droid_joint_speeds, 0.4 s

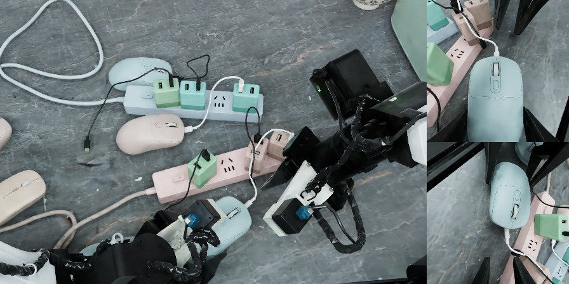R joints 25 70 32 -34 -32 -107, 166 -124 75, 0 59 -80, 67 60 44, 25. L joints -81 94 17 40 -23 -10, 120 -18 35, 50 -67 -55, -83 -56 -8, 65. Camera -119 -12 724, 50 -4 -87, -9 -100 0

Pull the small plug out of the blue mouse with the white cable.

[-0.01, 0.01, 0.01, 0.00, -0.01, 0.00, 0.71, 0.01, 0.01, -0.01, 0.04, 0.02, 0.01, 0.74]
